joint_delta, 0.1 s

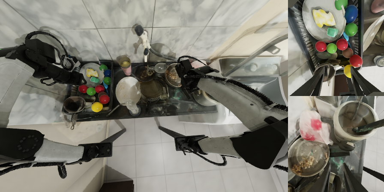R joints 14 106 78 -58 42 85, 365 -333 188, 21 -64 -74, -95 -30 0, 30. L joints 10 114 102 -70 3 19, 410 371 210, 15 -2 -99, -17 -99 0, 63. Camera 172 10 666, 27 -5 -96, -6 -100 3

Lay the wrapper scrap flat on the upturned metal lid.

R501502500494499500501 L500500500500500500501
